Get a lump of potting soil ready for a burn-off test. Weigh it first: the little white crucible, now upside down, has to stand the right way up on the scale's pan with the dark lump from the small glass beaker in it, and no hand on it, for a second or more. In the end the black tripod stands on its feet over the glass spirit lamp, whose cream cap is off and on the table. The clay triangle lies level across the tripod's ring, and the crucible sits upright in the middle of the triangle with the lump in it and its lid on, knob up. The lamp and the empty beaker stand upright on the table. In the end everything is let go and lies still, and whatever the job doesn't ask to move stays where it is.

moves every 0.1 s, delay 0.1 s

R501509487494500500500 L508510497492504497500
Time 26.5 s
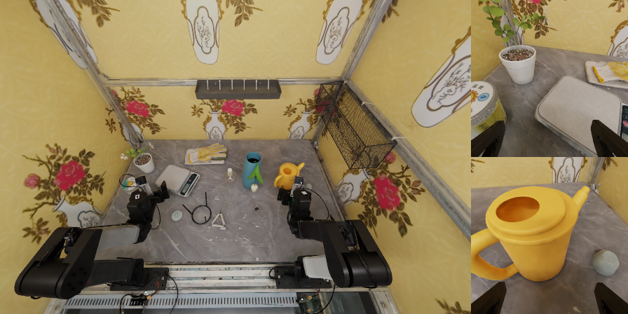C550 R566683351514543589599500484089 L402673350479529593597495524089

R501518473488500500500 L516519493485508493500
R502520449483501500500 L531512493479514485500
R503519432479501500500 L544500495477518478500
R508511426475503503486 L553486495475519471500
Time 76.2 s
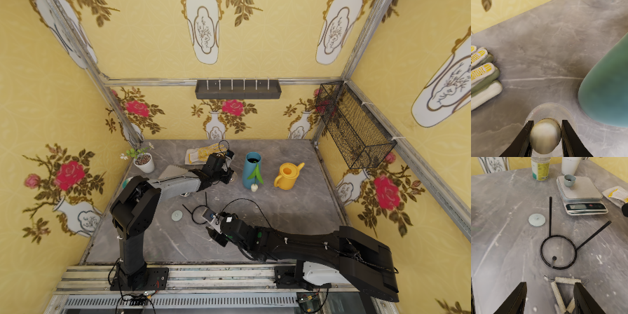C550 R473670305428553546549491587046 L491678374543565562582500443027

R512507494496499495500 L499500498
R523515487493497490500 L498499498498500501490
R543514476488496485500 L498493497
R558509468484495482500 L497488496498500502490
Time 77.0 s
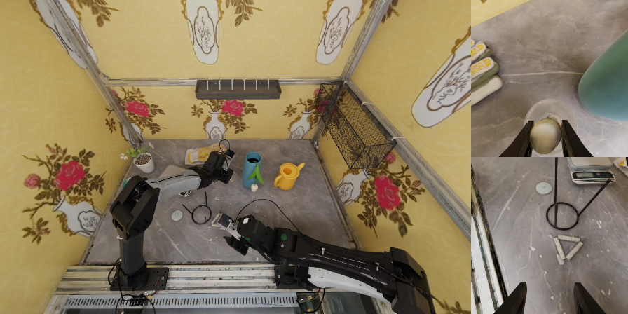C550 R493669295435568534543496590046 L491677373541570559582500443027

R514490493495500498500 L509447483505505496490
R507491496497500500500 L515454472506508495490
R503492497 L522475457506511495490
R501491498 L523494447505513496490
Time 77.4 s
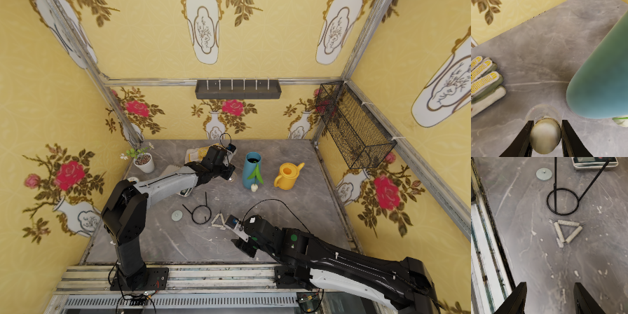C550 R498668293438572531543498590046 L494664368545566560580500440027

R500491498 L522515447505513496490
R500490499 L523522453506512495490
R500491499 L519527464506510494490
R499493500 L516528473506509494490
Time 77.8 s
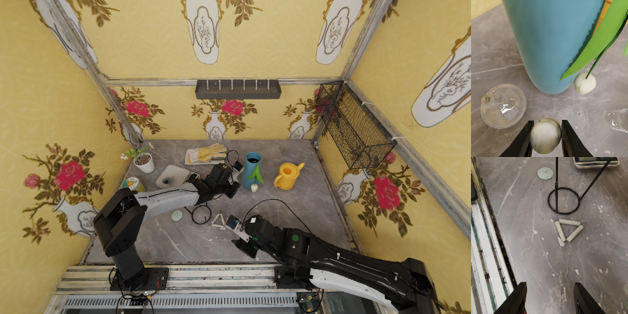C550 R498667293438572530543499590046 L500675350552568552571500430027

R500497500 L511526485505506494490
L507530492504504496490
L503528496502503498490
L502521497502503498490
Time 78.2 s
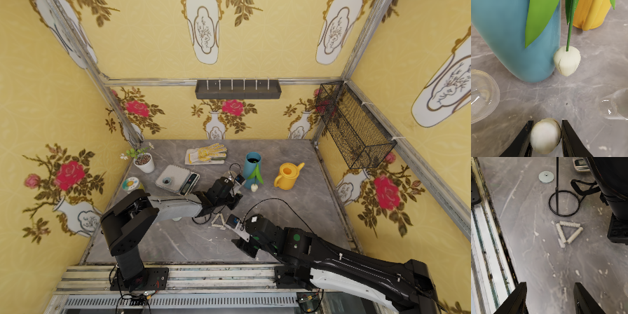C550 R498666292437572530543500590046 L503686344555566551568500426027

L502512498502502498490
L502509499503502498490
L501509498502502498490
L500511497
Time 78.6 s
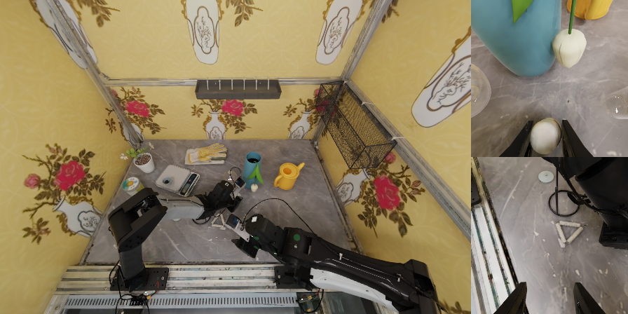C550 R498666292437572530543500590046 L503691344556566551568500426027

L499510496501502500490
L499508496
L499505497
L499504497
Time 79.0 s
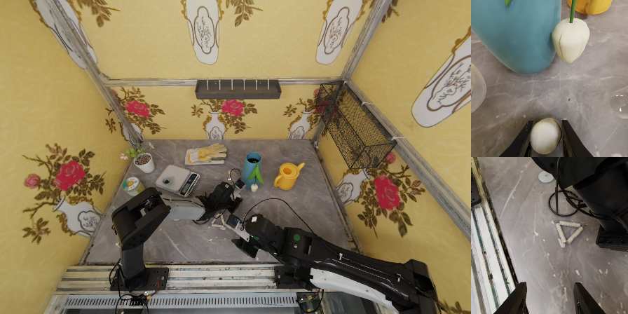C550 R498666292437572530543500590046 L503693343556566551567500426027

L499504497
L498504497
L498504497
L499503497
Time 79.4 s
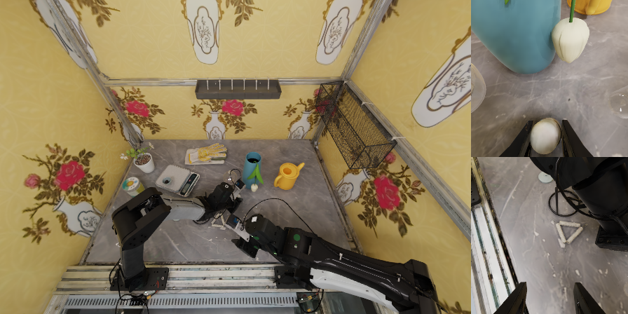C550 R498666292437572530543500590046 L503694343556566551567500426027

hold
hold
hold
hold
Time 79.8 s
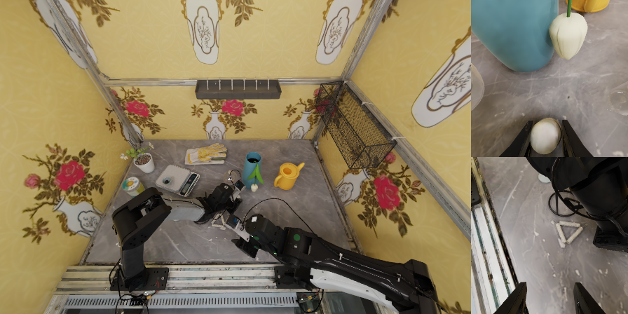C550 R498666292437572530543500590046 L503694343556565551566501425027

hold
hold
L500501500499500500522
L500501500499500500522
L500500500499500500519
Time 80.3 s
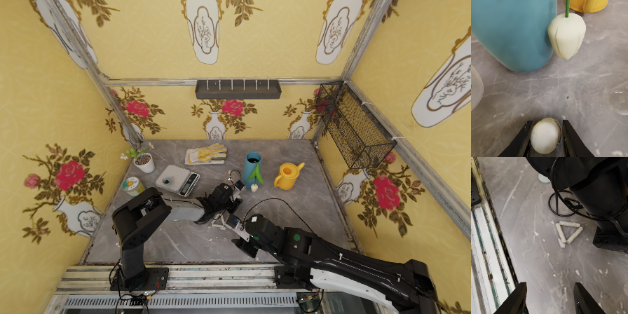C550 R498666292437572530543500590046 L503694343557565550566500425038

hold
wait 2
L497498499499500502500
L495495497498500503500
L490484493498499503500
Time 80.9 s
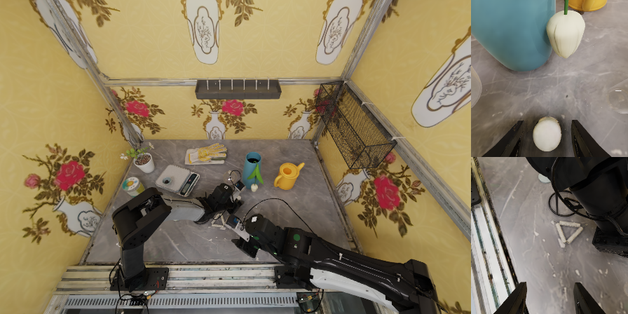C550 R498666292437572530543500590046 L502695342556566549566500425047

L487470490498499502500
L483454490
L480448489500498501500
R488494508504501505500 L482453496499497502500
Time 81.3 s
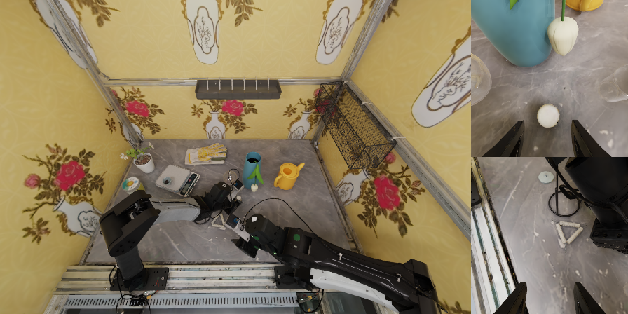C550 R498666292437572530543500590046 L499687339555568548566500425047

R476487515508502510500 L485459503497495504500
R459486524512504515500 L487455516496493505500
R447486530516505518500 L487446527497491504500
R444496530516505516500 L477439539498488501494
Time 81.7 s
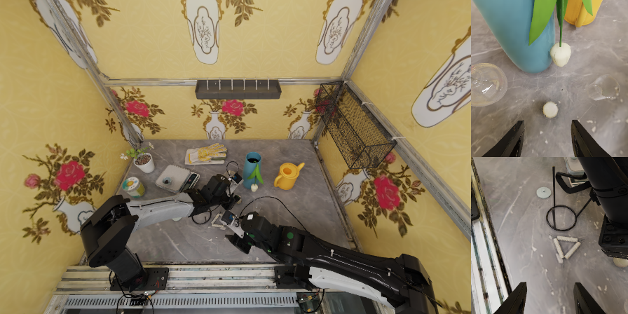C550 R490664297432565535544498590046 L498675340553571547567500426047

R446503527515505514500 L468440544499487501494
R463510519510504509500 L456452546499486500494
R477514511506502504500 L449461545500486500500
R490506505505501502500 L442482538500486500500
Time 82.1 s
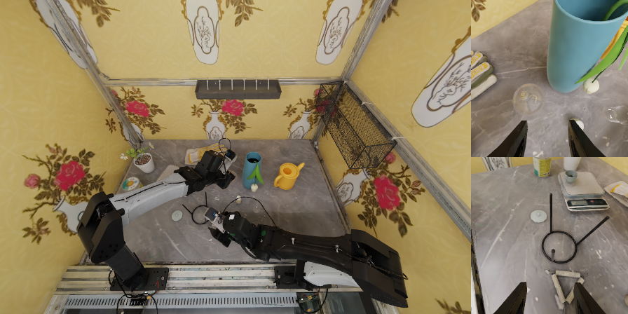C550 R474669305428554543548494587046 L488657358545569556578500437040

R496504501503501501500 L440494533501486500500
R500502499 L444510519501487500500
R501504498 L447520507501488500500
R502506498 L461518497501492500500
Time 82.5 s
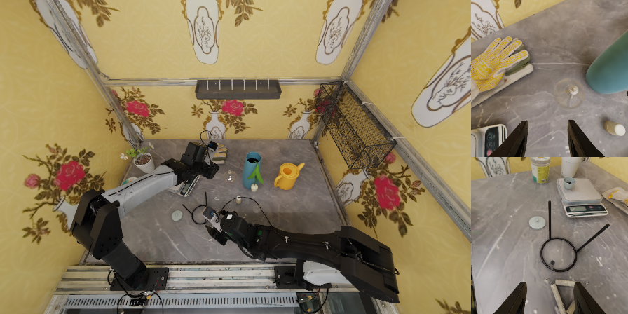C550 R473668306427552545549493587046 L469664365534574558587499450040

R503506497 L473509496502494499500
R503507498 L487494500505496498500
R504508498 L493485503506497497500
R503506499 L496481506506497497500
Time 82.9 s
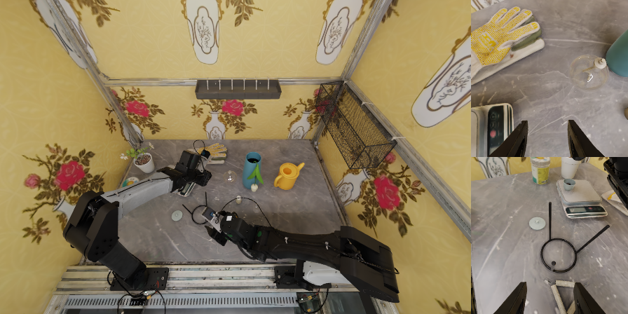C550 R473669305427552545549492587046 L463671363531576557588499453040

R502504499 L496481506506498498500
L495483505505498498500
L495483505505497498500
L496485504504498498500
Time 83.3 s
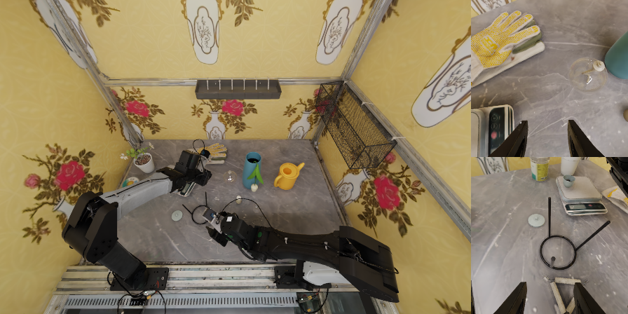C550 R473670305428553546549492587046 L463669363532574559588499453040

L497491503503498499500
L497498501
L498502501
L498503500
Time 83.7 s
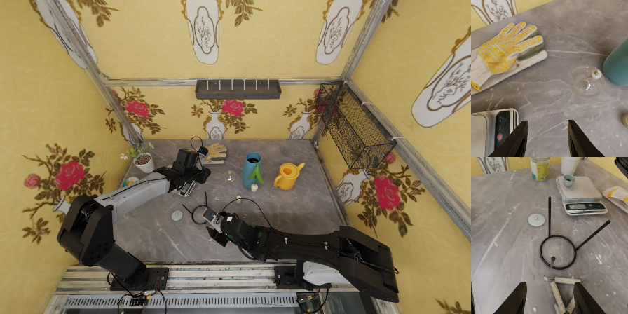C550 R473670305428553546549492587046 L463666364532572562589500454040

L499502500
L499502499
L500502499
hold
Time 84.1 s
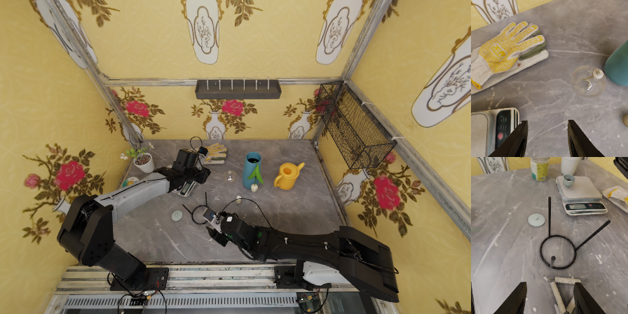C550 R473670305428553546549491587046 L462666364532572562589500455040

hold
hold
R493500503501499502500
R486501506501498503500
R478507511501498503500
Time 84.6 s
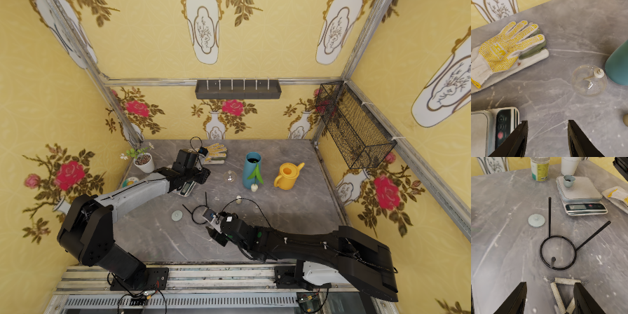C550 R472671305428553545548491587046 L462666364531572562589500455040

R474508516501498503500
R472504517501499504500
R473497518502500505500
R479492514502500505500
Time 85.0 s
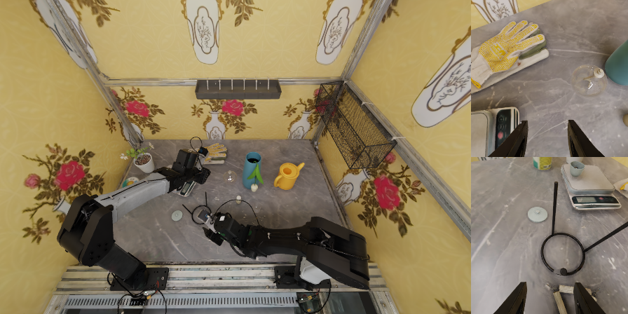C550 R468679308429556544547491588046 L462666364531572562589500455040

R484492512501500504500
R490491510501500503500
R492491508501500503500
R493491506501500503500
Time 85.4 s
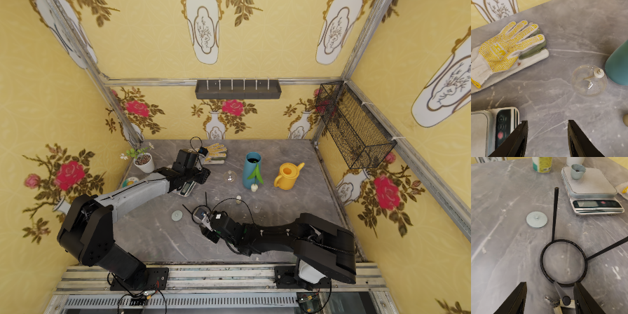C550 R464680310429555544547490588046 L462666364531572562589500455040

R494491506500500503500
R494491506
R494491506
R495493505
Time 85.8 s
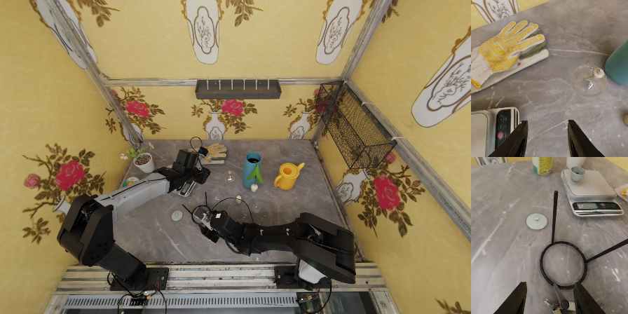C550 R464679310428554544547491588046 L462666364531572562589500455040

R498497502
hold
hold
hold
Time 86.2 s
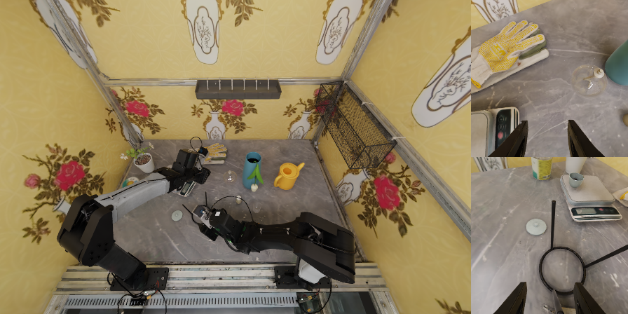C550 R463677311427552544547492588046 L462666364531572562589500455040

R500501500500500500460
R500501500500500500460
R500501500500500500476
R500501499500500500495
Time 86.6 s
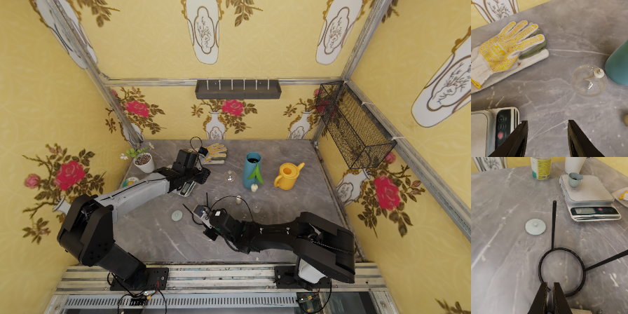C550 R463677311427552544547491588005 L462666364531572562589500455040

hold
hold
R502500498499500498496 L498493500502499495500
R504499497498500496496 L496486500504499490500
R505485498498500497496 L486472494506495479500
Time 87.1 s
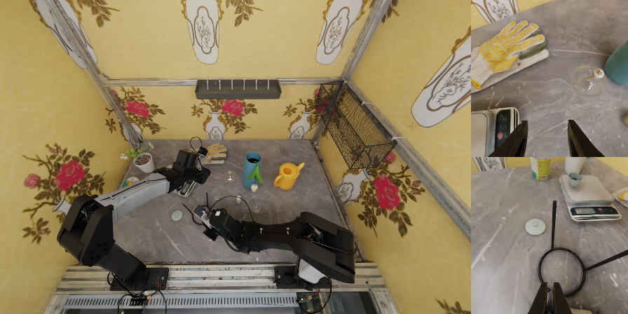C550 R463677311427553544547491588005 L462667364532572562589499455040

R507473498 L478457491508491470500
R517459498498505505496 L476446481508488463500
R523447500499509513496 L480442474508487458500
R539445502496516523496 L489447466506488456500
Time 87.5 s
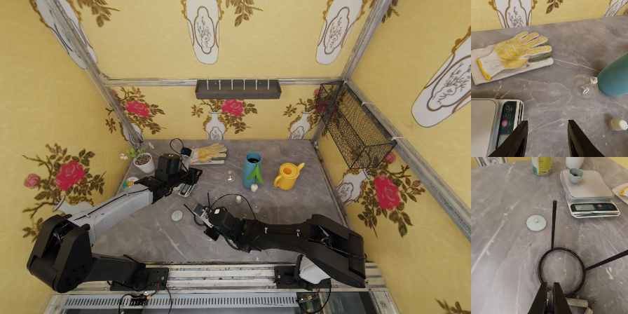C550 R465672310429556543547493588005 L453657359540558571591479466040

R556453503493521528496 L494452462503489455500
R565463507488524532496 L502455461502491454500
R563462511487525535496 L506456461501492453500
R554454517487524540496 L513456462500494451500
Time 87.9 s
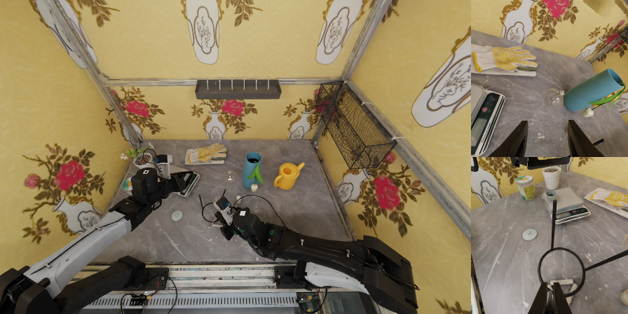C550 R482660310426542552562513577005 L449644346550534580579443475040

R547449519487523543496 L519456463500496450500
R539447523488521545496 L523457467499499448500
R532445524489519547496 L524459470499500447500
R523442526491517550496 L527468477496502450500
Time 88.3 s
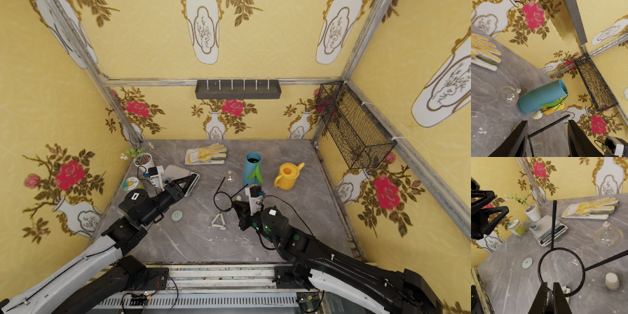C550 R498649318430523567569547555005 L457634332560508580544413476040

R517439526493516553496 L528473482494504452500
R506440525494515555496 L523486490492504464500
R500442525495515557496 L518498495491504475500
R489448521495513555496 L508499498494502485500
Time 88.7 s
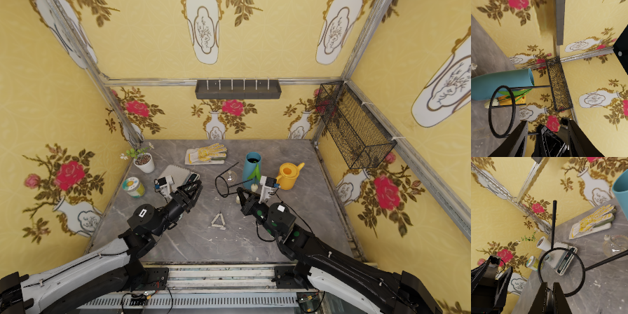C550 R500640328439505579549581533005 L468633326564492576505401485040

R481448517496511554496 L502492498499500490500
R479451510498507544496 L500491499501500494500
R482456506499504535496 L500495499501500497500
R494460502502503526496
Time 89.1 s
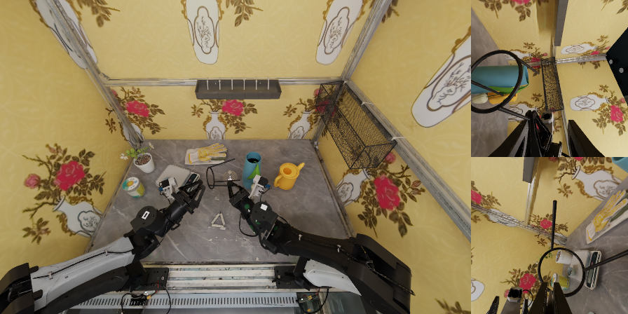C550 R491638332444497583525594521005 L469631326563488576497401487040

R501466500503503519496
R505471499504503514496
R505473499504502511496 L501502500
R504474499505501510496 L501502500
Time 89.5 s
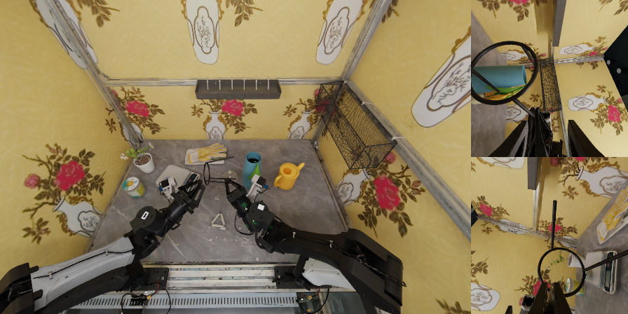C550 R490635333447492584515597519005 L469630326563486576496401486040

R503475498505501509496
R503477498504501508496
R502482498503501506496
R502489498502500504496
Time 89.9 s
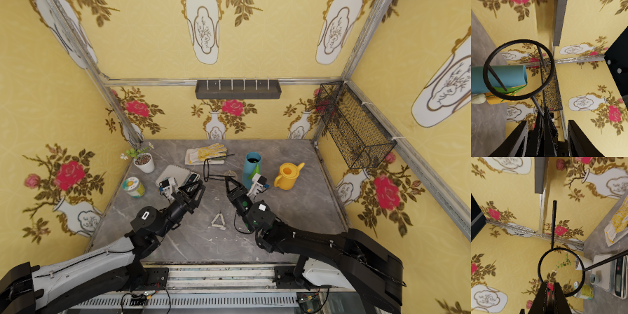C550 R490631333449486585509597521005 L469631326563487576496401486040

R502494499
hold
hold
R500503500
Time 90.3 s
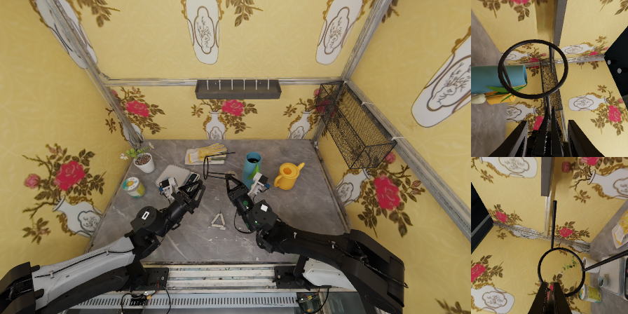C550 R491628332449483585506597523005 L469631326563487576496401486040

R499503500
R500503500
R500503500
R500503500
R500503500
R500503500
R500503500
R500503500
R500503500
R500503500
R500503500
R500503500
R500503500 L505500503496501500500
R500502500 L510500507492503499500
L517494515490504497500
L522485521489504494500
L523484521493504494500
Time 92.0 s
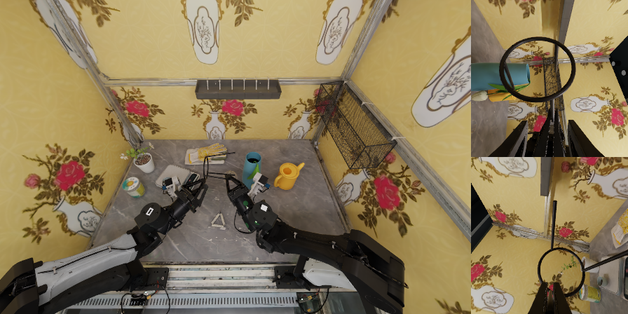C550 R491629332449484585507597523005 L472631328564491576496400492040

L518488520495502495500
L512494515497501497500
L508492511499501497500
L504487507500501496500
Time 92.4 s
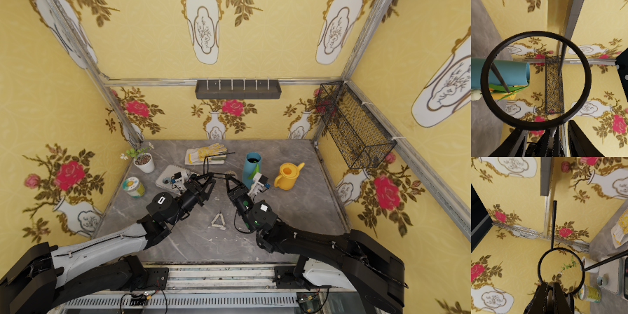C550 R491629332449484585507597523005 L478631333566495575494400499040

L501485505501501496500
L501485504501501496500
L500486503501500496500
L501487503501500496500
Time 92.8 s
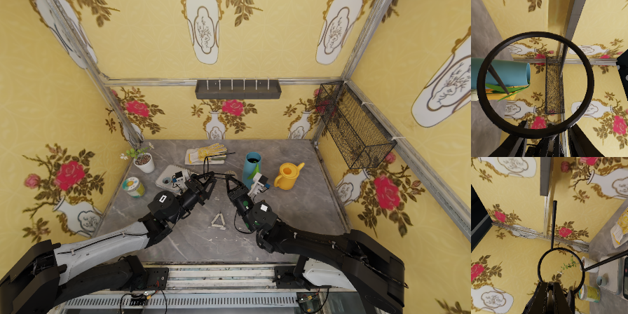C550 R491629332449484585507597522005 L478631334566495575494400499040

L501487503501500496500
L500489502501500497500
L500493502
L500498501
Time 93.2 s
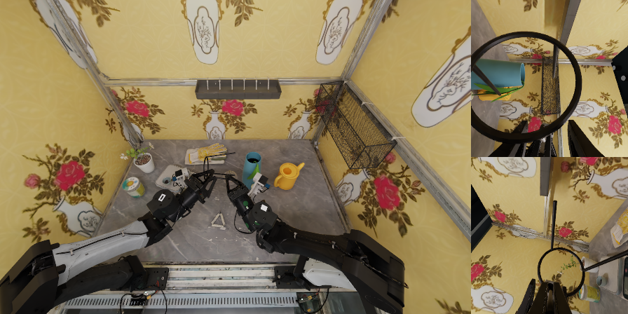C550 R491629332449484585507597522005 L478628335565493575491400498040

hold
hold
hold
L500500500500500500460
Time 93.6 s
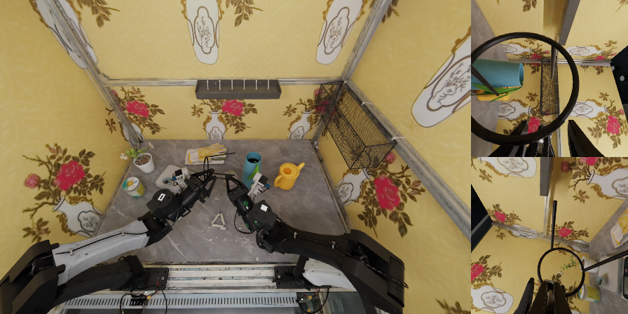C550 R491629332449484585507597522005 L478628335566493575491400498040

L500500500500500500460
L500499500500500500484
R499503501 L498495500501500498495
R499503501 L498495500501500498495
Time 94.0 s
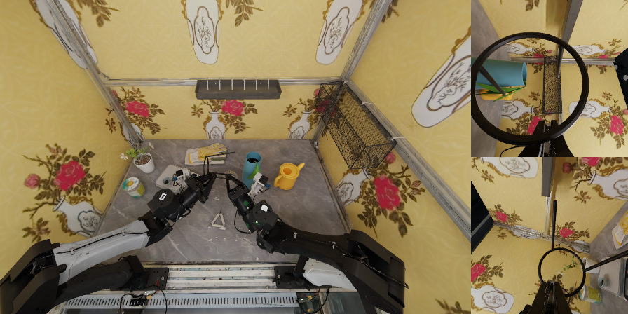C550 R491628332449483585507597523005 L479629335566494575493400499005

R499503500 L498495500501500498495
R499503500499500499530 L499495500
R499503500499500499530 L499495500
R499503501499500499521 L499495499
R499503501 L500495499
R499503501 L500496499
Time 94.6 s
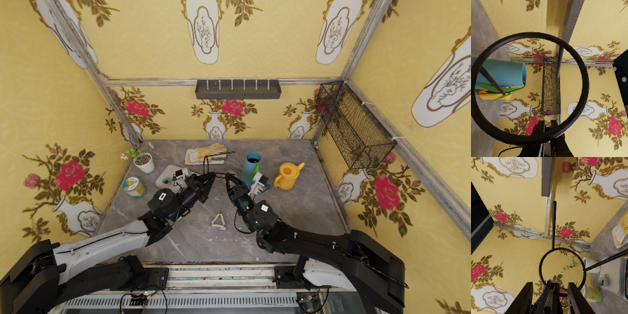C550 R491628332449483585506597523034 L478629335566494575491400500005

R499502501 L500496499
R499502501 L500498499
R504506496499501498500
R509509491498503497500 L500501499501500501496
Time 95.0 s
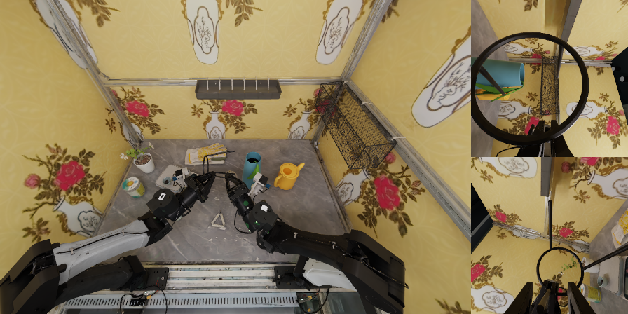C550 R491629332449484585507597523034 L478628335566493575490400499005

R517516481497504492500 L499506499499500504496
R524522473497505487500 L498511498497499507496
R528524481497507475500 L493515496496498516496
R529525493498510464500 L489519495495497525496
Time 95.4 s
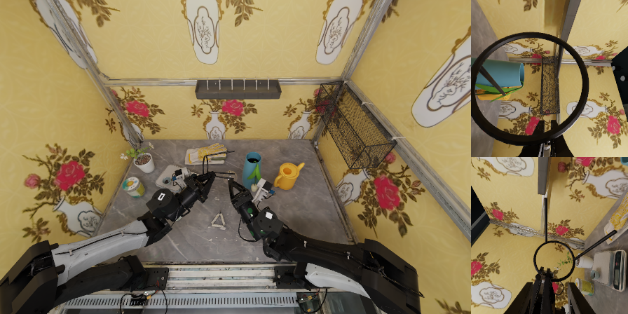C550 R495631326449488585511597521034 L478628335566494575492400499005

R532524505497512454500 L488515497498496536496
R536522511496512447500 L488512500501496544496
R545515511494510446500 L492515505503497550496
R554514509492509445500 L494521508504499553496
